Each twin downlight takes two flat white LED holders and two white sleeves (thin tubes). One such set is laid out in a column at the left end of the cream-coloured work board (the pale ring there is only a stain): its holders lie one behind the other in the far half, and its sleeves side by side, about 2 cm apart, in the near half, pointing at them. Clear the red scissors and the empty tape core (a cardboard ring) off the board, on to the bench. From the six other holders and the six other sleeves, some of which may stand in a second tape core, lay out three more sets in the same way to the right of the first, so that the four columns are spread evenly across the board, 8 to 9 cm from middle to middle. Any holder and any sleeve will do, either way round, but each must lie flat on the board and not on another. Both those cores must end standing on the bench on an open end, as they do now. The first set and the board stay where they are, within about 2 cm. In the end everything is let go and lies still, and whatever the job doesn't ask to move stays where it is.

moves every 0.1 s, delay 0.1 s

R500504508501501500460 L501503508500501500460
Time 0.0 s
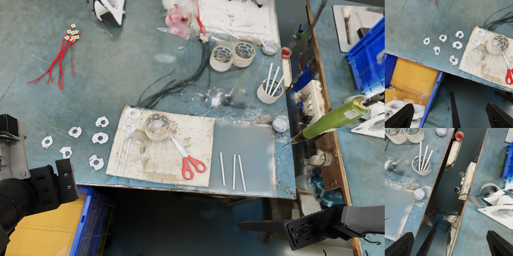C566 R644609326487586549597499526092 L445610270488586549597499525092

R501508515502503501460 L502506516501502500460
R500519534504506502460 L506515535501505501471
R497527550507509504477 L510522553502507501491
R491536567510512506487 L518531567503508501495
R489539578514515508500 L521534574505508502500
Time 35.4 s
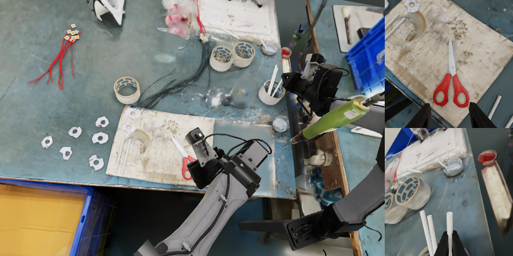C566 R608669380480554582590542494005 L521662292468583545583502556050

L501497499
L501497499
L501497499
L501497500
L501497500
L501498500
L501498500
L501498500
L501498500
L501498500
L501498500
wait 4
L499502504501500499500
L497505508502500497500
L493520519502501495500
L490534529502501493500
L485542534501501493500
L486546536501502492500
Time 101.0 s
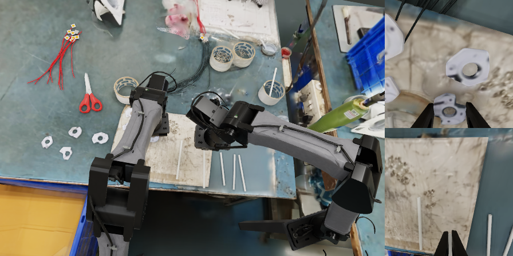C566 R529671309490598516599511496006 L488684320498600506599501512041

R511534509499507489500 L501521488493503502500
R515530504499505490500 L500521488493503502500
R515526503499504490500 L500521488493503502500
R515524503499504491500 L501521488493503502500
R515526503499504490500 L501521488493503502500
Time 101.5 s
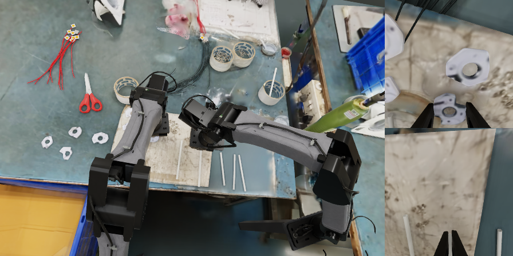C566 R529680311497599513600504492006 L488684320498600506599501512041

R516527502499504490500 L501521488493503502500
R516527502499504490500 L501521488493503502500
R516525502499504490500 L500521488493503502500
R517526502499503490500 L501521488493503502500
R517525502499503490500 L501521488493503502500
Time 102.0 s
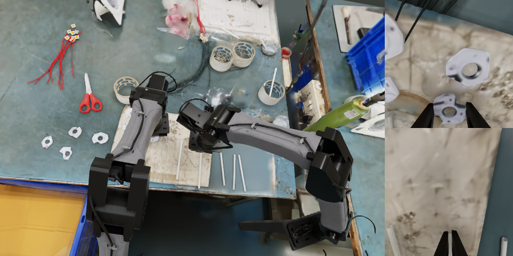C566 R529685310500599511600501491006 L488684320498600506599501512041

R517524501499503490500 L501521488493503502500
R517524501499503490500 L501521488493503502500
R517524501499503490500 L501521488493503502500
R517524501500503491500 L501521488493503502500
R517524501500503491500 L501521488493503502500
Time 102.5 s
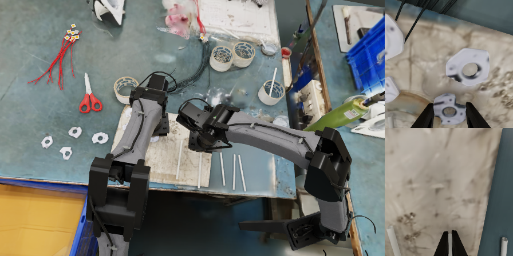C566 R529685310501599511600500491006 L488684320498600506599501512041

R517524501500503491500 L501521488493503502500
R518525501499503490500 L501521488493503502500
R512494505504503497500 L502491495500503501500
R505464509508503504500 L503461502508503500500
R502462515509504506500 L504461504509503500500
R500463521509505506500 L506461506509503500500
R505488517506505500500 L505483502503503501500
R510515511501505494500 L504507497497503502500
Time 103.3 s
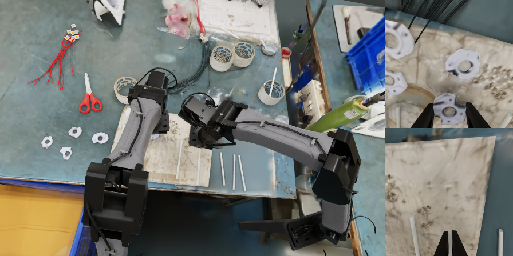C566 R527677313494599515599507490006 L488679322499599510599500512041

R514525504499504491500 L503514495496503502500
R515529502498503490500 L503518494494503502500
R515528502498503490500 L503520493494503502500
R515525502499503491500 L503520493494503502500
R515524502499503491500 L503518493494503502500
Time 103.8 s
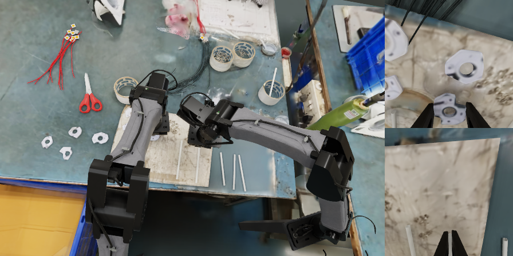C566 R528682314497599514599504489006 L488684321498600507599501512041

R515524502499503491500 L503517493495503502500
R516528501499503490500 L503519492494503502500
R517530500498503490500 L502524491493503502500
R516526501499503490500 L502524491493503502500
R516526501499503490500 L502524491493503502500
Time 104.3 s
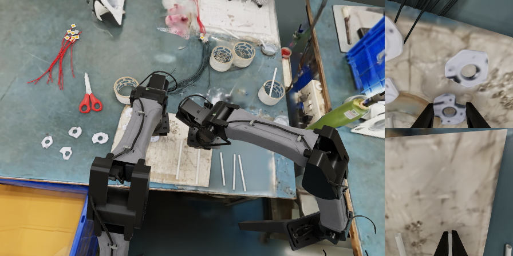C566 R528685313499599512599502489006 L488684321498600506599501512041

R516526501499503491500 L502523491493503502500
R517526500499503491500 L502523491494503502500
R517526500499503491500 L502523491494503502500
R517526500499503490500 L502523491494503502500
R517526500499503490500 L502523490494503502500
R517526500499503491500 L502524491494503502500
R516526501499503491500 L502524491494503502500
R512507503502503495514 L503505495498503501514
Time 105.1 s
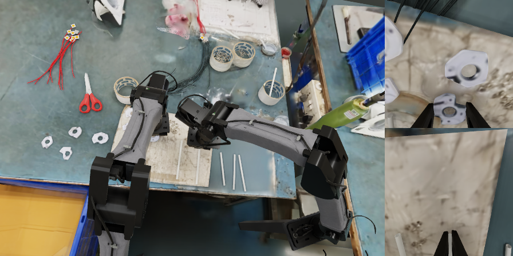C566 R528685313500599512599501489006 L488684321498600505599502511041

R509487506505503499508 L504487500503503501513
R505448509510503508500 L505465503508503499509
R502408510515503515500 L508444507514503497500
R510387502517500519500 L500433510517502497500
R520387493517498518500 L492430511518500497500
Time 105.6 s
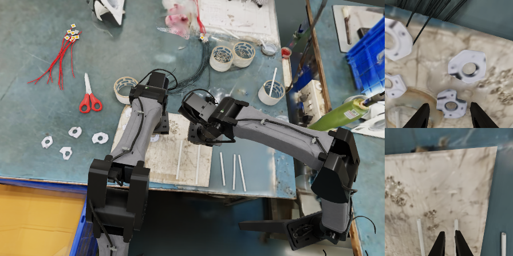C566 R526671315489597519599513490014 L487679322497599510599502512053

R541435471510489505519 L471451511515496498512
R555484455503481493519 L453473512511492499512
R567518441499473485510 L431487511509488500507
R569524433499467484500 L421490510508486500500
R570514428502464489500 L420489507509487501500
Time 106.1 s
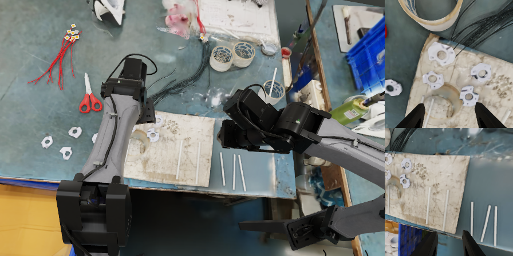C566 R542648303477594526597522508032 L472667326496597522597499523065

R570504428504463495500 L422487506510488501500
R574502434507467499500 L424504500507488501500
R577505441509470502500 L425519495503488501500
R578513455512480503500 L434529491500490500500
R576520468513489504500 L443537490498492499500
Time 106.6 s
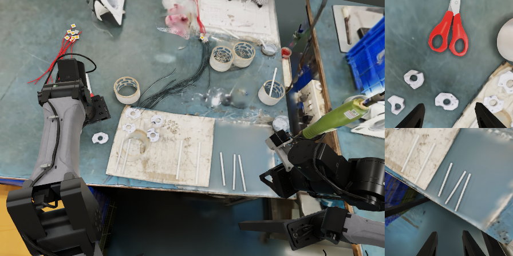C566 R569647277465590525586521546032 L438669325489596526589499545065

R571524493515506504500 L461541490496495499500
R568527513516521503500 L475539491496498498500
R559519537512533499500 L490532494497501498500
R552514553507540495500 L497526497497502498500
R545506571501540493500 L501524498497502498500
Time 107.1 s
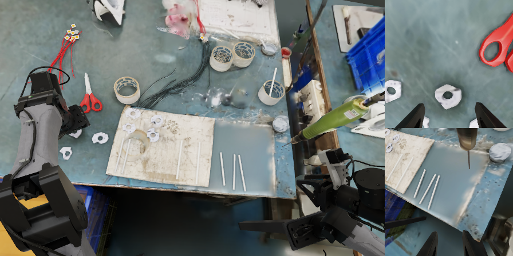C566 R598650281468578554594522525032 L424681321487597520585500553065

R538501582499537493500 L501524498497502498500
R533498593500530494500 L502524497497502497500
R529489601506524496500 L502523496497502497500
R521488607511516497500 L502524495496502497500
R517492609512511497500 L503525495496502497500
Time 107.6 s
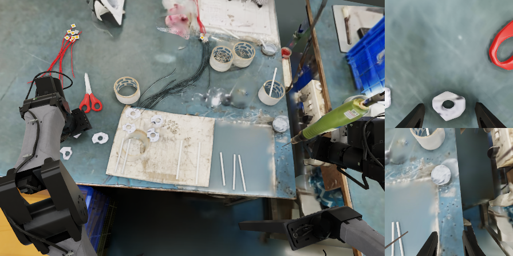C566 R611655313496587550597514482032 L424686320489598517585501552065

R505495608515503498500 L503524495496502497500
R498496608516499498500 L503524495496502497500
R488493605519493499500 L503523495496502497500
R480489605521490499500 L503523495496502497500
R476487592521488500500 L503523495496502497500
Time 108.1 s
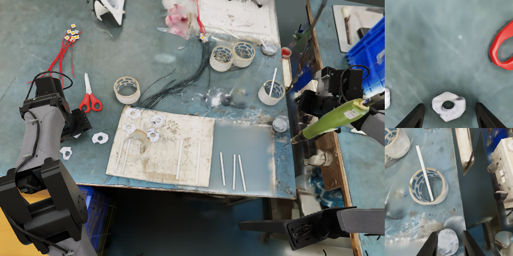C566 R610658349498582557598514483032 L424686320489598517585501552065

R473487581520487500500 L503523495496502497500
R477489560517489500500 L503523495496502497500
R479492545513491500500 L503523495496502497500
R484501526508493500500 L503523495496502497500
R488510516503495500500 L503523495496502497500
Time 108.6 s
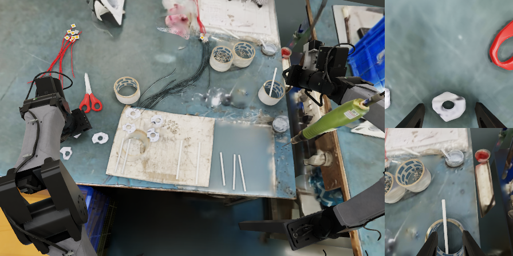C566 R604657374491571570599516497032 L424686320489598517585501552065

R492515509500497499500 L503523495496502497500
R493518507 L503523495496502497500
R494511506 L503523495496502497500
R494505506 L503523495496502497500
R494503505 L503523495496502497500
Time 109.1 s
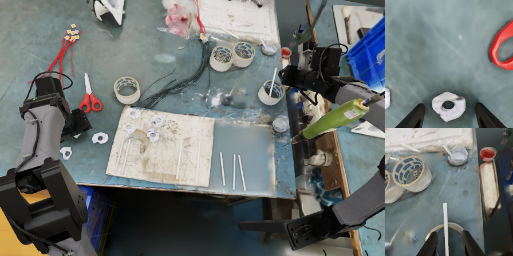C566 R603661375489572568599516498032 L424686320489598517585501552065

R494503505 L503523495496502497500
R495504504 L503523495496502497500
R495504504 L503523495496502497500
R495504504 L503523495496502497500
R495504504 L503523495496502497500
R495504504 L503523495496502497500
R495504504 L503523495496502497500
R495504504 L503523495496502497500
R495504503 L503523495496502497500
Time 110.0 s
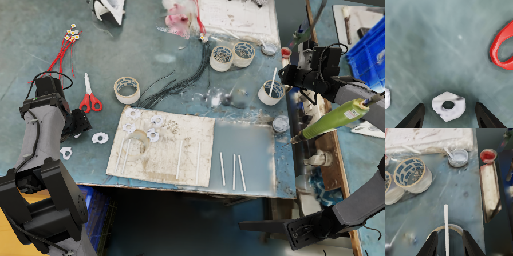C566 R602661376489571569599516499032 L424686320489598517585501552065

R497504502 L503523495496502497500
R499502500 L503523495496502497500
L503523495496502497500
R500502499 L503524495496502497500
R500502499 L503523495496502497500
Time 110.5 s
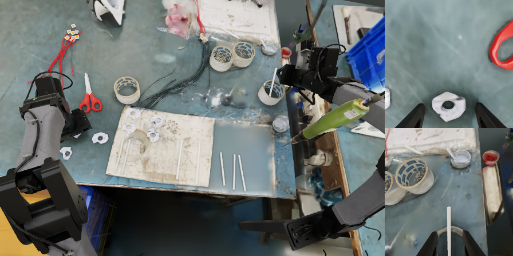C566 R601661377489570570599516500032 L424686320489598517585501552065

R500503499 L503523495496502497500
R500503499 L503523495496502497500
R500503499 L503523495496502497500
R500503499 L503523495496502497500
R500503499 L503524495496502497500
R500503499 L503523495496502497500
R500503499 L503523495496502497500
R500503498 L503523495496502497500
R500502498 L503523495496502497500
R500502498 L503524495496502497500
R501502498 L503523495496502497495
R501502498 L503523495496502497495
R501502498 L502523495496502498492
R501502498 L501523494496501498492
R501502498 L502523493495501498492
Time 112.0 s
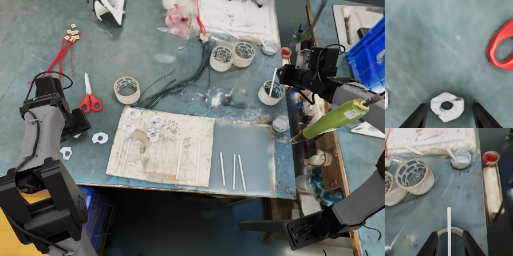C566 R601661377489570570599516500032 L425686320489598517585500552055

R501502498 L502523493495501498492
R501502498 L502523492495501498492
R501502498 L502523492495501498492
R501502498 L502523492495501498492
R501502499 L503523492495501498492
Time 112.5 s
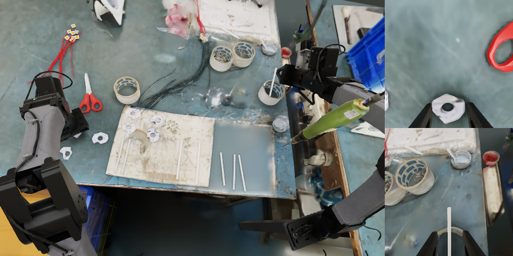C566 R601661377489570570599516500032 L424686321489598518585500552043

R501502499 L503523491495501498492
L503523491495501498492
L503523491494501498495
L503523491494501498495
R498499511501500501500 L499478499504501502506
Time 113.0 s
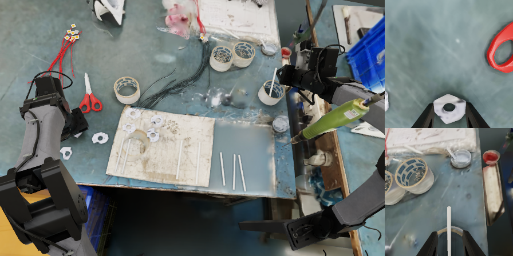C566 R601662377489571570599516500032 L424686321489598518585500552040

R496498522504500501500 L496432507514501506500
R495503528504500501500 L504421513517503507500
R494503530504500501500 L512413519518505507500
R494498526505500501500 L535447525511511504500
R494495522505500501500 L556487530501515501500
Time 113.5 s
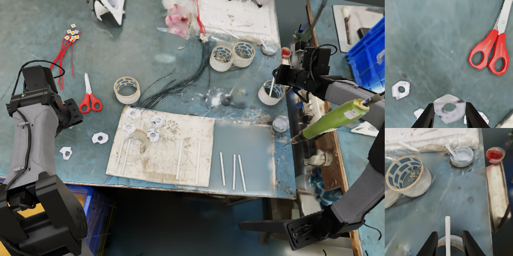C566 R601668382489572569599515500032 L424669324484594530586498551040

R495490517505500501500 L581514531494520499500
R495488514505500501500 L592527529491522498500
R496486512504500501500 L594526521490522499500
R496486511504500501500 L592516516492521499500
R496490508502500501500 L591504511495520500500
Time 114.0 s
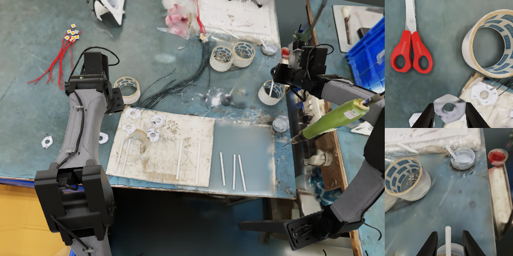C566 R600669384489571570599516500032 L460673338494595530597498525040

R497495504 L592499508497520500500
R497495504501500501495 L594501499496520501500
R497495504501500501495 L594505494495520501500
R497495504501500501492 L583516486493518502500
R497495504501500501492 L571524482492515502500
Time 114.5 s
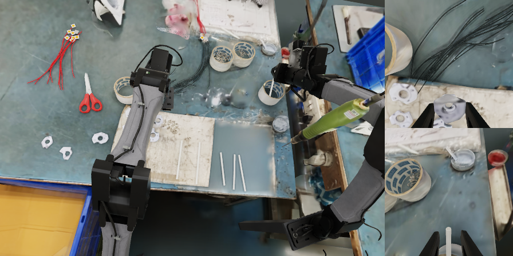C566 R600669384489571570599516500027 L495671342502595531600498499040

R497495504501500501492 L548530481490511503500
R497495504501500501492 L532532484490507503500
R497495504501500501492 L515527488492504503500
R498496503501500501493 L505522489493502503500
R499498502500500500495 L500517491494501502500
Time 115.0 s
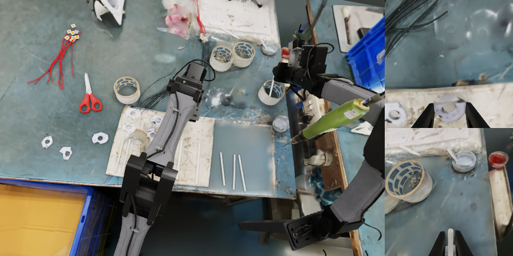C566 R600668385488570571599516501012 L513680337504597523599499486040

R500500500499500500495 L499517493495501502500
L499520493495501503500
L499521492494501503500
R500502499 L498522492494501503500
R500502498 L497522492494500503500
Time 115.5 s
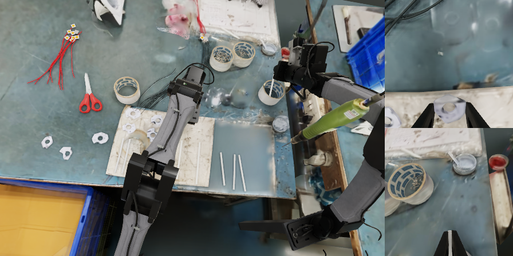C566 R599667386488569571599516501005 L513684336503598520599500486040

R500503498499501500507 L498524491494500503500
R500503498 L498528490493500503500
R501503498 L497528490493501503500
R502503498 L497527490493501503500
R502503498 L497527490493501503500
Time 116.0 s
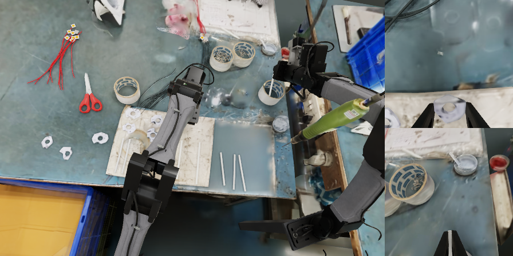C566 R599667386488569571599516501005 L513684336503598520599500486040

R502503498 L498527490493500503500
R502503498 L498527490493500503500
R502503498 L498527490493501503500
R502503498 L497527490493501503500
R502503498 L497527490493501503500
R502503498 L497527490493500503500
R501503498 L498527490493500503500
R501503498 L498528490493501503500
R501503498 L498527490493501503500
R501503498 L497527490493501503500
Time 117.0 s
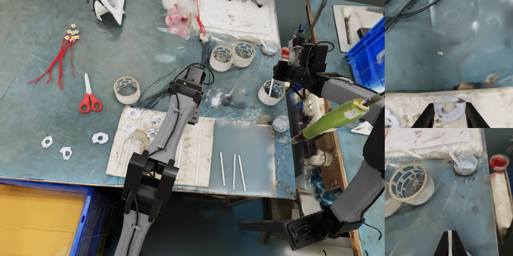C566 R599667386488569571599516501005 L513684336503598519599500486040

R501503498 L497527490493500503500
R501503498 L497527490493500503500
R501503498 L498527490493501503500
R501503498 L498527490493501503500
R501503498 L498527490493501503500
R501503498 L497527490493500503500
R501502498 L497527490493500503500
R501502498 L497527490494501503500
R501502498 L498527490494501503500
R501502499 L498528490493501503500
R501502499 L497528489493500503500
R501502499 L497527489493500503500
R501491504 L498507494497501502514
R501479509 L500487498501501500513
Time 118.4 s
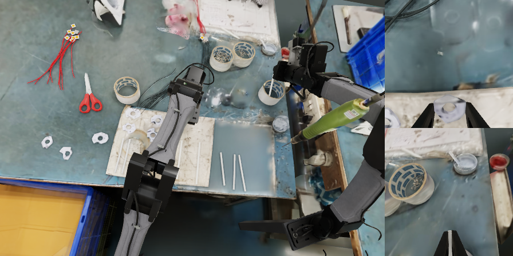C566 R599667385488570571599516501005 L513684336502598519599500486044

R502462515 L501458501507501498508
R502448519 L503429505513501496500
R504446516 L495420506515499496500
R505454510 L486418506515496495500
R506469504 L463443501510491497524
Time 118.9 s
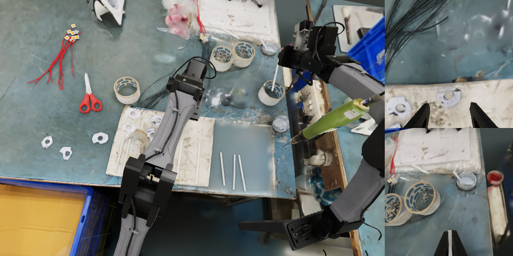C566 R598652391488568572599517501005 L513672338505596527599499486052

R505478501497499500500 L440472498503486499524
R508469488501500500500 L419492495499481499513
R511455476506501501500 L410495495500478499500
R519459456503504500500 L411490489501477498500
R525460440500506500500 L415480487504477498500
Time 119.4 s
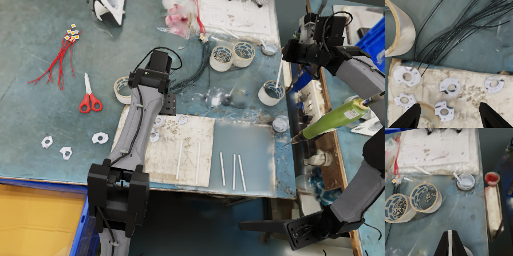C566 R599646386488571569599516500005 L482670334498597523599500510075

R531468427497508499500 L420478482506477498500
R535483419494510498500 L422482475506477499500
R534496412491510497500 L432500471501479499500
R531501410491510497500 L441515471498481498500
R526499409493509497500 L459523478496486498500
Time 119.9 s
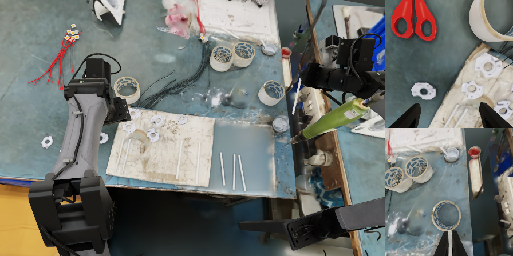C566 R607643358494577563599514492005 L453670323493598519593499537075

R524497408495508497500 L474526480495490498500
R516494407499504498500 L488523490496494498500
R509494406501501499500 L497527493495497498500
R497497407504494500500 L500528494495498498500
R485499408505488501500 L501529493494499498500
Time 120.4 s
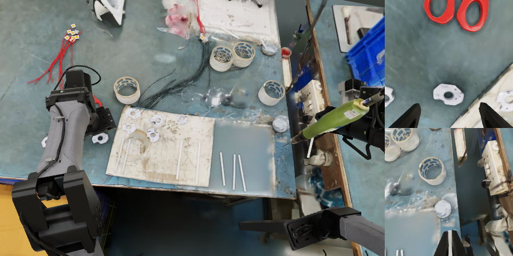C566 R612642317496579561599513489005 L444679317493599511589501547075

R474505410506479503500 L501526493495499498500
R469509413507473505500 L501524493495499498500
R466512420503466507500 L501524493495499498500
R463513427499463507500 L501525492494499498500
R456510440490463503500 L502526491494499498500
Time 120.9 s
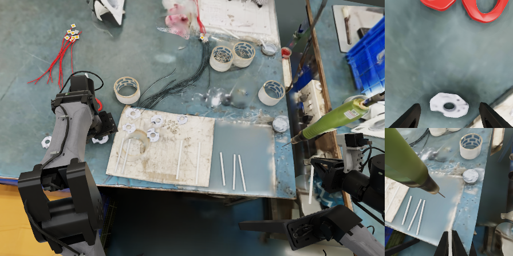C566 R599642287469570564595519526005 L444685316494600507589502547075

R448507447484463500500 L502526490494499498500
R444501471479478495500 L502525491494499498500
R438492491479491492500 L501524491494499498500
R431485517482507495500 L502524491494499498500
R427483535487518499500 L502524491494499498500
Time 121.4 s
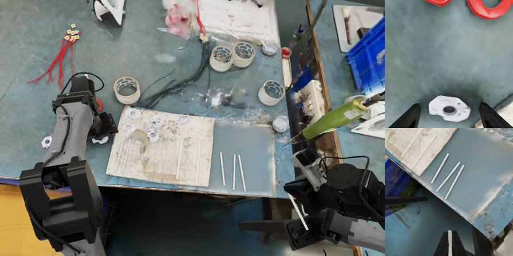C566 R575649273463590524582519554005 L444686316494600506588502547075

R427495555490528500500 L502524491494499498500
R427509566492533498500 L501524491494499498500
R431527574495536496500 L502524491494499498500
R437539579497538494500 L502524491494499498500
R449538572501534496500 L502524491494499498500
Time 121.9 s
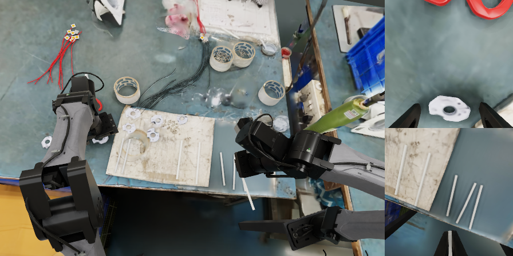C566 R546662295486598516598511518005 L444686316494600506588502547075

R458534565504530498500 L501524491494499498500
R474525549505523499500 L501524491494499498500
R484521538504518499500 L502524491494499498500
R495518524502512497500 L502524491494499498500
R502516516501508496500 L501524491494499498500
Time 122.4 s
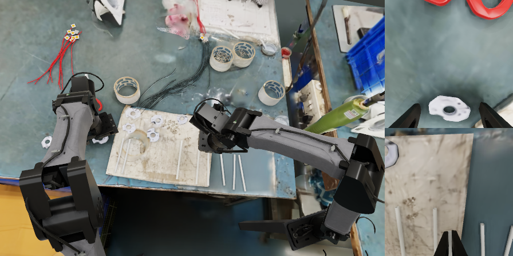C566 R534678310495598518600506493005 L444686316494600506588502547075

R505512511501505496500 L501524491494499498500
R505508510501504496500 L502524491494499498500
R505506510501503497500 L502524491494499498500
R505507509501502497500 L502524491494499498500
R505507509501502496500 L501524491494499498500
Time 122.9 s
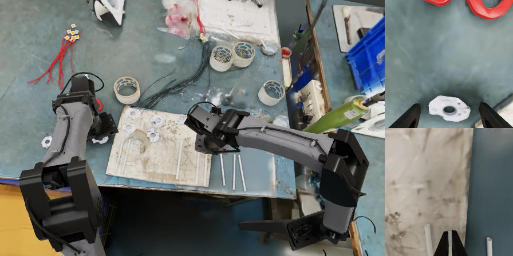C566 R534684310500599516599501490005 L444686316494600506588502547075

R506509508501502496500 L502524491494499498500
R507513508500502495500 L501524491494499498500
R508517506499502494500 L501524491494499498500
R510521506499502493500 L501524491494499498500
R511526505498502493500 L502524491494499498500
